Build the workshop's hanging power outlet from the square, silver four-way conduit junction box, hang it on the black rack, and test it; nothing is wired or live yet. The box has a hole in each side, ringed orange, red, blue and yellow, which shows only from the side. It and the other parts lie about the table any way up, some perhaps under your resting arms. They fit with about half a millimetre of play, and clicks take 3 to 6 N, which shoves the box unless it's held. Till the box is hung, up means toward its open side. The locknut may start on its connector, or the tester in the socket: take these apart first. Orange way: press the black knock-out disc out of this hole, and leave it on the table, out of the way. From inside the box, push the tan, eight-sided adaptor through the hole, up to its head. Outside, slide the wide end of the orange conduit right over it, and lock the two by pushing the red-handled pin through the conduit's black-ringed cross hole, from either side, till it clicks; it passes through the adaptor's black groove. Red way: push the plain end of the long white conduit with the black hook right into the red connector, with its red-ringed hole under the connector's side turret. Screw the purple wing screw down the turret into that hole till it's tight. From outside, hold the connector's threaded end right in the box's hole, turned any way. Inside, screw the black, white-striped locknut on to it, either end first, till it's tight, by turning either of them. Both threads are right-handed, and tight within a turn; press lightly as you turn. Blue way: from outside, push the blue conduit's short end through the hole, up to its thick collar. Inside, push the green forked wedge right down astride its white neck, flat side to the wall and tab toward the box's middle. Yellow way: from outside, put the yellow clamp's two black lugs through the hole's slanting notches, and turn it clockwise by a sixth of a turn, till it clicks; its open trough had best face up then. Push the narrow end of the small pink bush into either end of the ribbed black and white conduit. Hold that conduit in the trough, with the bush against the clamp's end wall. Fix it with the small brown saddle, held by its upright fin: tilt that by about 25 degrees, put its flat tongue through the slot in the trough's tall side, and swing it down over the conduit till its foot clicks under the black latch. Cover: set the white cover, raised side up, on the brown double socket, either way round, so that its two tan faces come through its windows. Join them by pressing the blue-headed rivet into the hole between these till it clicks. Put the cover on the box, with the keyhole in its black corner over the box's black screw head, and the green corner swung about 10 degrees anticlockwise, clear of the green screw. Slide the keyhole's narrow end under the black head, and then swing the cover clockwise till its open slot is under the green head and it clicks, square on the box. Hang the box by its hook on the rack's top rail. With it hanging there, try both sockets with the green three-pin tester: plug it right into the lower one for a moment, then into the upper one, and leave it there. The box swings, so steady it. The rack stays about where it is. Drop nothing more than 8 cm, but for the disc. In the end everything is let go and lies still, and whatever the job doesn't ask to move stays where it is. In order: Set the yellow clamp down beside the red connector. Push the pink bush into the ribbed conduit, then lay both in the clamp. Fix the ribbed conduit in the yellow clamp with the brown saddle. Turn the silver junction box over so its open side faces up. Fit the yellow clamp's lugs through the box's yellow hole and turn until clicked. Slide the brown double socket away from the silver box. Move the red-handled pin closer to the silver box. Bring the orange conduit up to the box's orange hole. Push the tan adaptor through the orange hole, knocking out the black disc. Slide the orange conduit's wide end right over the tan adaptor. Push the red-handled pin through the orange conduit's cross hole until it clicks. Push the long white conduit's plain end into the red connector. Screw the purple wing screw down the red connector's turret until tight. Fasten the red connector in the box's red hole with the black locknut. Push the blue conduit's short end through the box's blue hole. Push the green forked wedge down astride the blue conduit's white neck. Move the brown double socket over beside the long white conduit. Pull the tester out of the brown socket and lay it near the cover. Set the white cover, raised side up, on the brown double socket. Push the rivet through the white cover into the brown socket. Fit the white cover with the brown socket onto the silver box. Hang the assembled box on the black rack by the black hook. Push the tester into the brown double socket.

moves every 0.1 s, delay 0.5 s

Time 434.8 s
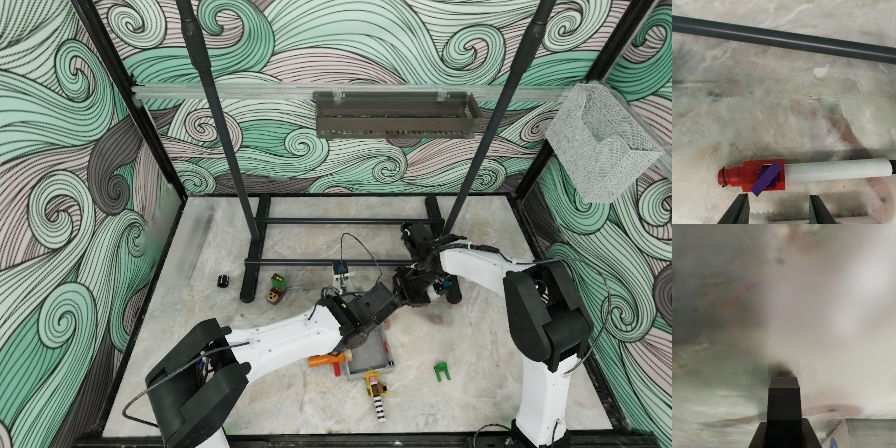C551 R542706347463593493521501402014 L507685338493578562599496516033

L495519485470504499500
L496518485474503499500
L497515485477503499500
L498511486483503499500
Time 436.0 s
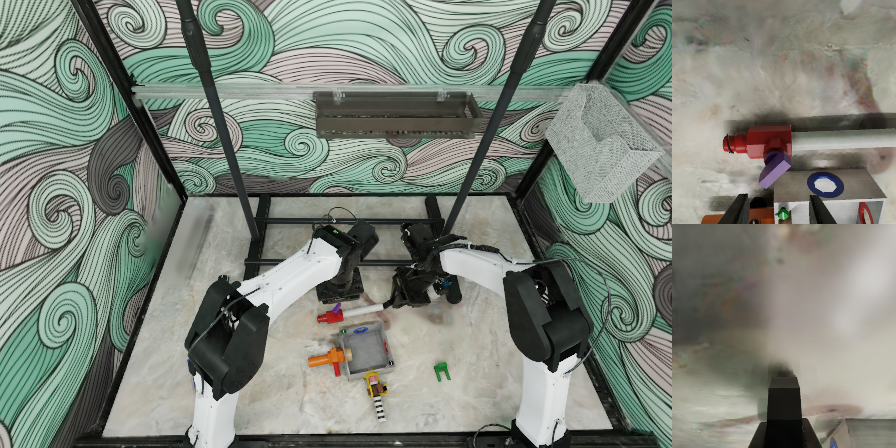C551 R542706347463593493521501402014 L505688341501600509598498518033

L498500494496500501500
L498500494496500501500
L498500494497500501500
L498501495
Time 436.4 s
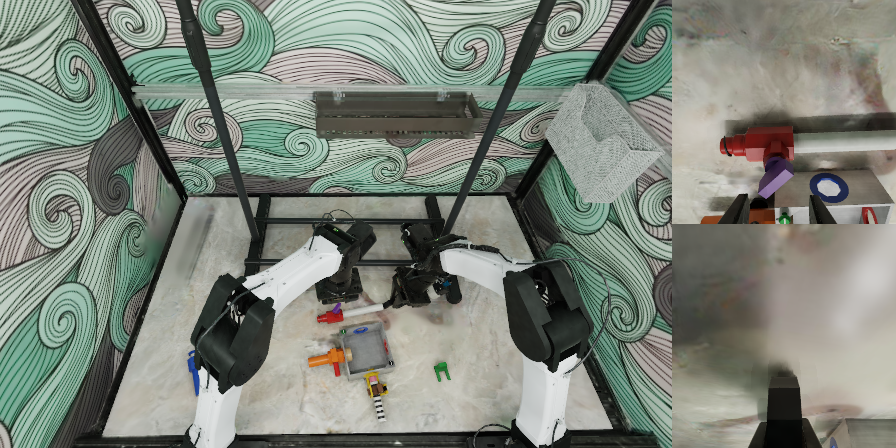C551 R542706347463593493521501402014 L505690341501600504598498517033

L498501497
L499501498
hold
hold
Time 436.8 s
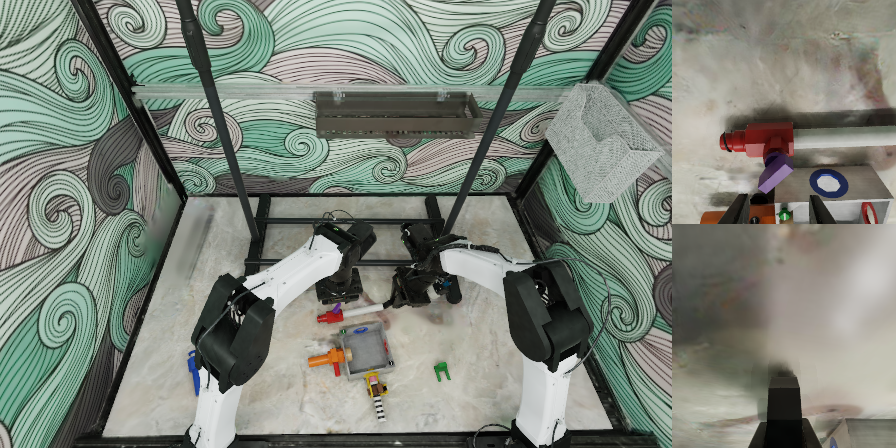C551 R542706347463593493521501402014 L505690340501600503598498517033

hold
L500506500
L500510501
L500513501
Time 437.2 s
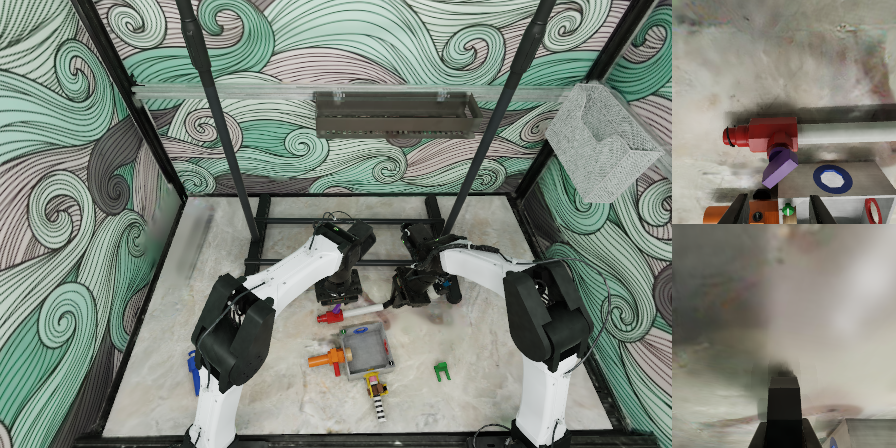C551 R542706347463593493521501402014 L504690339501600501598499517033

L500513501
L500513501500500500493
L501512502501500499493
L501513502
L500512502
L501509502
L501506503
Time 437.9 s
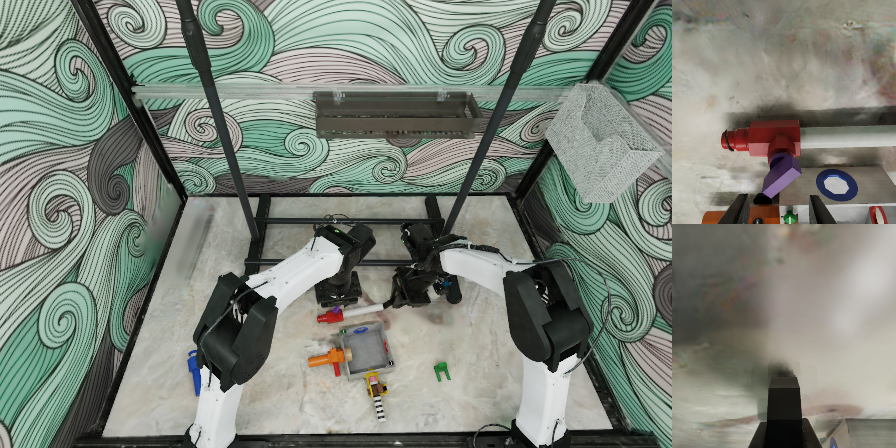C551 R542706347463593493521501402014 L504692339500600500598500517032

L501504502
L500504502
L500504501500500500473
L500504501500500500473
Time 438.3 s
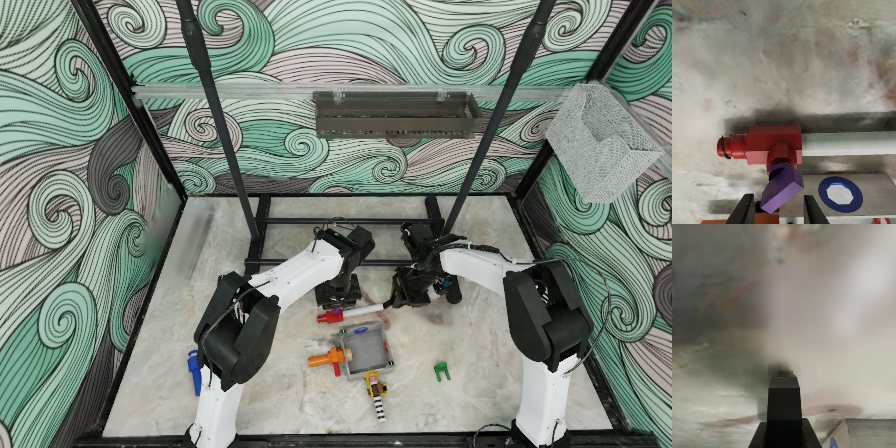C551 R542706347463593493521501402014 L504695339500600500598500517027

L499503501500500500491
L499503501500500500494
L499503501500500500494
L499503501500500500494
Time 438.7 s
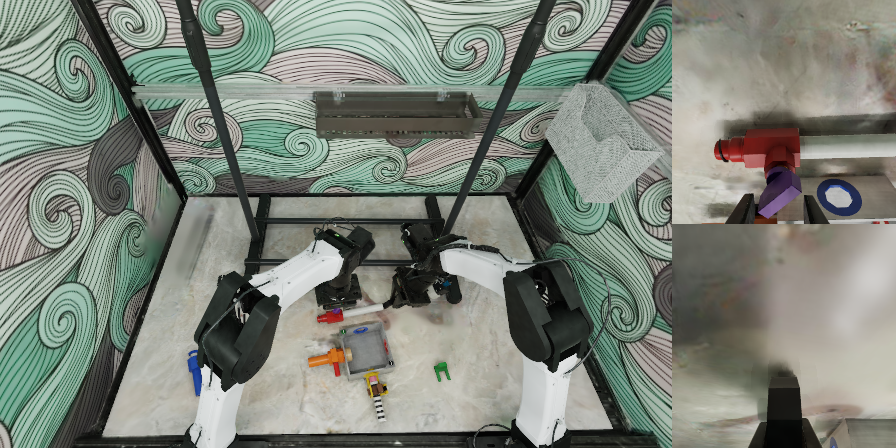C551 R542706347463593493521501402014 L504695339501600501598499517027

L499503501
L499503500
L499503500
L499503500
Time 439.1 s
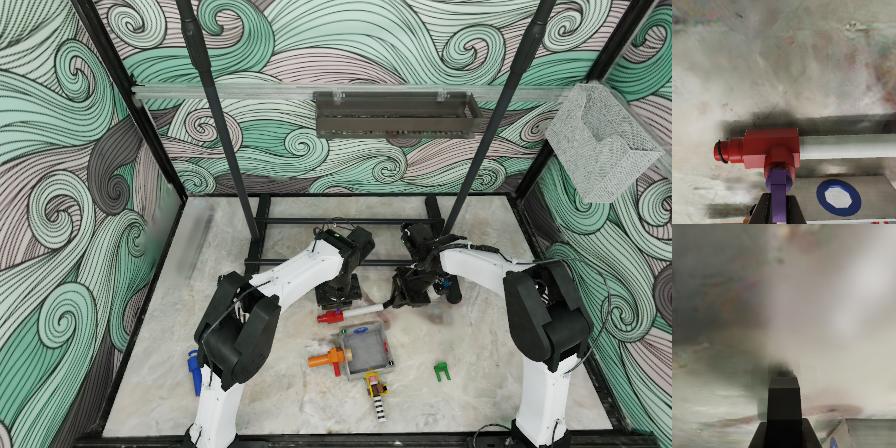C551 R542706347463593493521501402014 L505695339501600500599499517007

L498503499
L498503499
L499503500
L498503499
L498503499
L498503499
R498499499501500501490 L501503500500500500494
R496498499501500502490 L504502500501501499494
R493498499500499503490 L507502501501501498494
R491497499500499504490 L510501501502501497494
R492497499501499504490 L509501501502501497494
R492497499501500503490 L508501502502501497494
R495498500 L505502502501500498494
R498499501501501501490 L502502502501500499494
R501499501 L500502501501500500494
R504500502501502500490 L498503500500500501494
R504500502 L498503499
R502500501 L498503499
R502500501 L498503499
R502500501 L498503499
R502500501 L498503499
R502500501 L498503499
R502500501 L498503499
R502500501 L498503499
R502500501 L498503499
R502500501 L498503499500516501494
R502500501 L498501499501532502494
R502500501 L498500499501545502494
R502500501 L498499499501552502494
R502500501 L499498499501555502494
R502500501 L499497500501557501494
R502500501 L500497500501558501494
R502500501 L500497500501559501494
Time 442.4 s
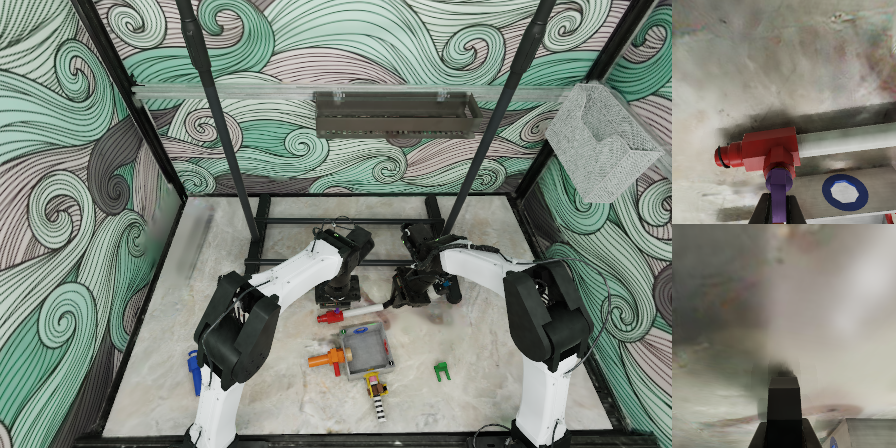C551 R542706347463593493521501402014 L505696339502600500600498501007

R502500501 L500497500501559501494
R502500501 L500497499501559501494
R502500501 L500497499501559501494
R502500501 L500497499501559501494
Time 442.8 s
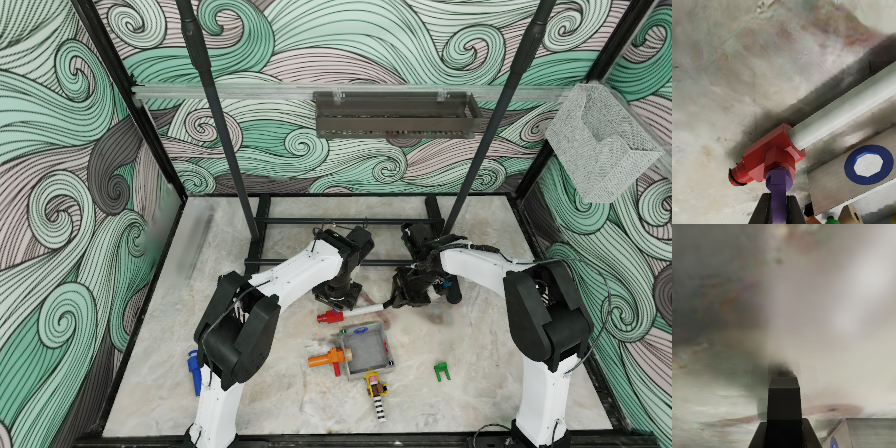C551 R542706347463593493521501402014 L504696339502600500587499451007

R502500500 L500497499501560501494
L500497498501560501494
R502500500 L500496499501560501494
R502500500 L500496499502560502494
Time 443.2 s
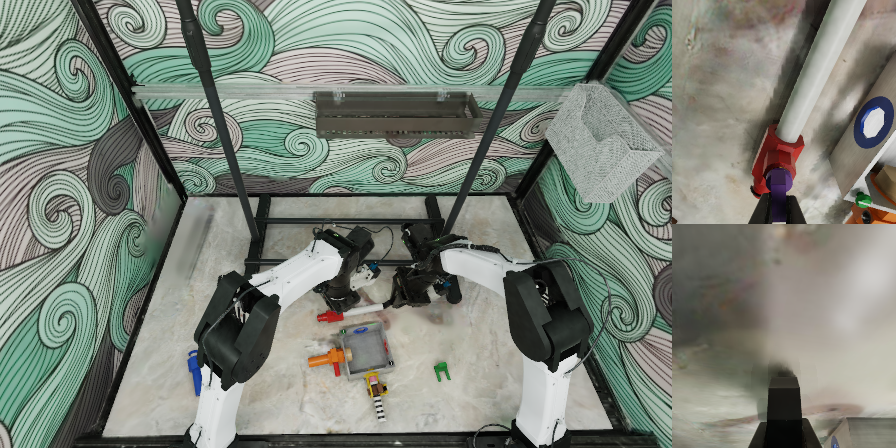C551 R542706347463592493520501402014 L504696340501600500549499413007

R502500500 L500496499502560501494
R502500500 L500498498501559501494
R502500500 L500497498501559501494
R502500500 L500496498501559501494
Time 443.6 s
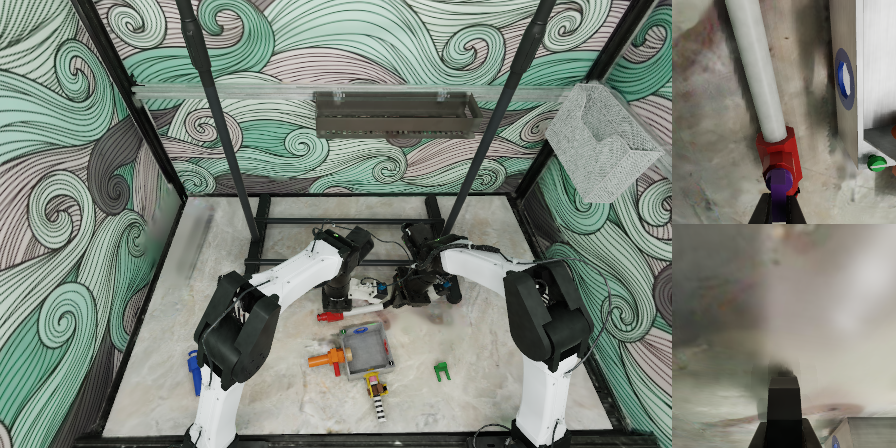C551 R542706347462592493520500402014 L504696340501600500494500400007

L500496498501543501494
R502500500 L500496498501527501494
R502500500 L500496498500514501494
R502500500 L500495498500508500494
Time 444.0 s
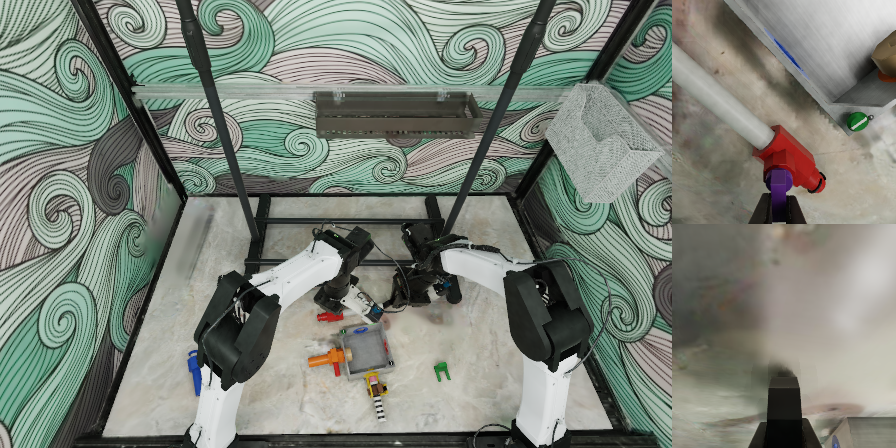C551 R542706347462592493520500402014 L504696340501600501442501419007

R502500500 L500500500500500500494
R502500500 L500500500500500500494
R502500500
R502500500
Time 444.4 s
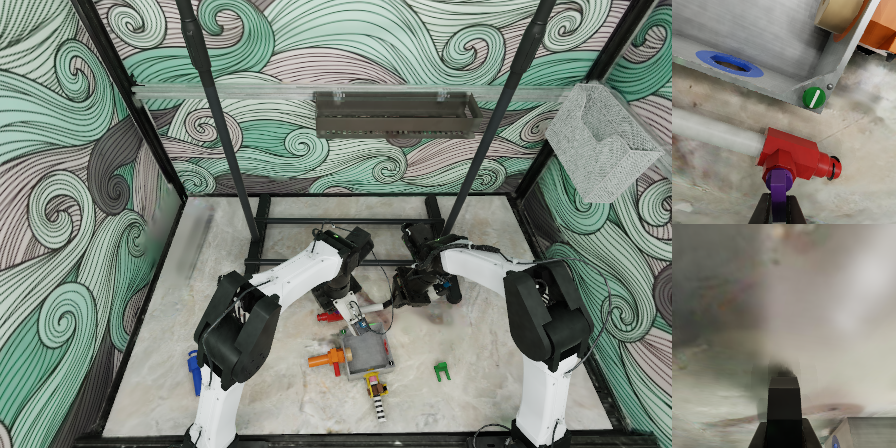C551 R542706347462592493520500402014 L504696340501600501415501448007

R502500500
R502500500
R502500500
R502500500
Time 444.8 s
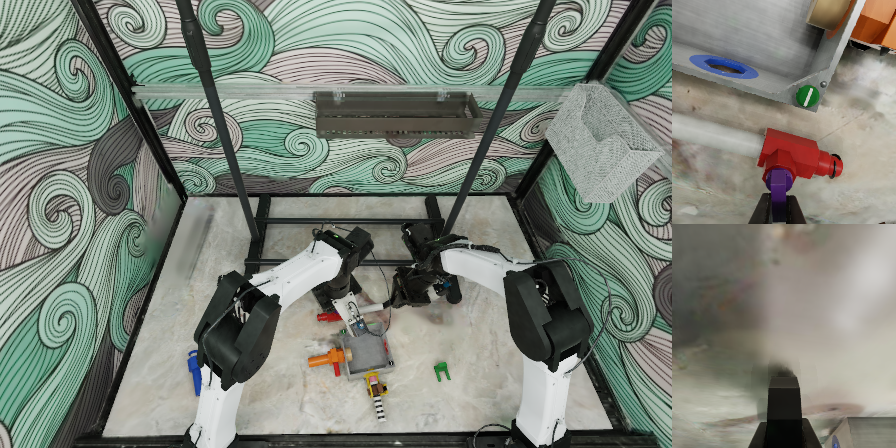C551 R542706347462592493520500402014 L504696340501600501413501451007

R502500500
R502500500
R502500501
R502500500
R502500501 L500500500500500500534
R502500500 L500500500500500500534
R502500500 L500500500500500500523
R502500500
R502500500
R502500500
R502500500
R502500500
R502500500 L500499499499477500500
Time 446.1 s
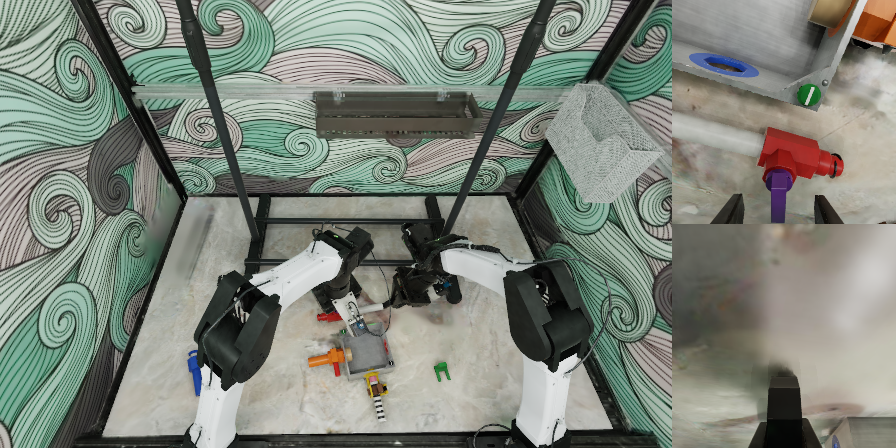C551 R542706347462592493520500402014 L504697340500600501413501451039

R502500500 L500499499499455499500
R502500500 L500499499499436499500
R502500500 L500499499499427499500
R502500500 L500499499499422499500
R502500500 L501499499499421499500
R502500500 L501499499499420499500
R502500500 L501498499499419499500
R502500500 L501497499499418498500
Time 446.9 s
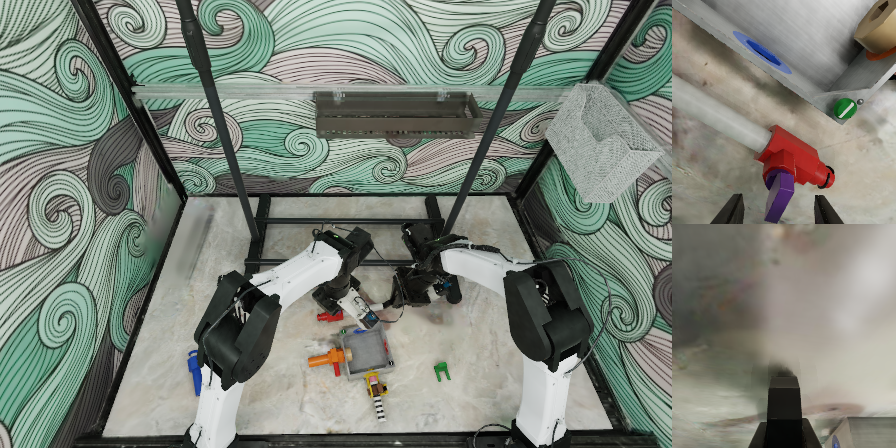C551 R542706347462592493520500402014 L504697340500600501432501427039

R502500500 L502497500499418498500
R502500500 L502497500500418498500
R502500500 L502497500500418498500
R502500500 L502497501500418498500
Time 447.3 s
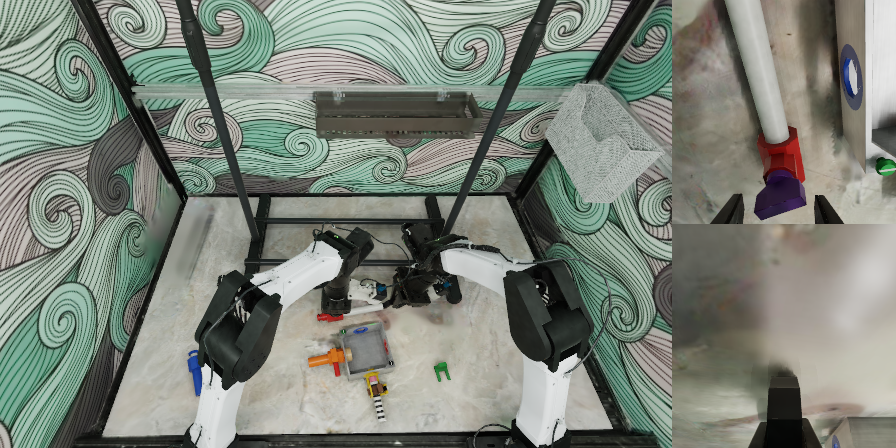C551 R542706347462592493520500402014 L504697340500600501510501401039

R502500500 L503497501500418498500
R502500500 L502497501500418498500
R502500500 L502497502500418498500
R502500500 L502497502500441499500
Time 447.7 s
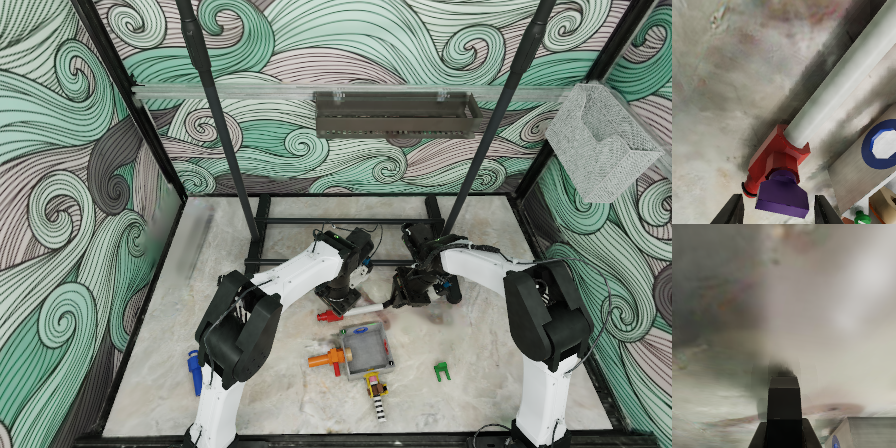C551 R542706347462592493520500402014 L504697340500600501577501437039

R502500500 L502497502500463499500
R502500500 L501497503500481499461
R502500500 L501496503501490500461
R502500500 L501496503501495500484
